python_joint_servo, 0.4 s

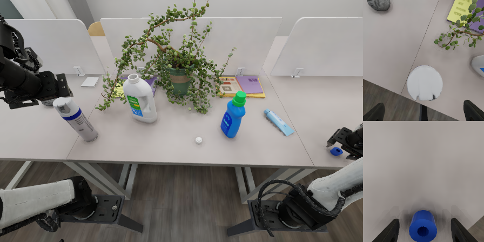R joints -52 101 59 -33 -1 -3, 220 -592 22, 16 -20 -97, -76 -65 1, 63. L joints 22 65 74 -66 -1 -2, 252 414 246, 49 21 -85, 40 -92 0, 93. Camera -86 2 548, 64 3 -77, 3 -100 -1
right.servo_j([-0.913, 1.771, 1.037, -0.574, -0.010, -0.045])
right.gripper.move(0.063)
left.servo_j([0.383, 1.140, 1.290, -1.160, -0.016, -0.030])
left.gripper.move(0.093)

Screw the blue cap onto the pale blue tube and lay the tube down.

right.servo_j([-0.915, 1.771, 1.041, -0.580, -0.017, -0.047])
right.gripper.move(0.062)
left.gripper.move(0.094)
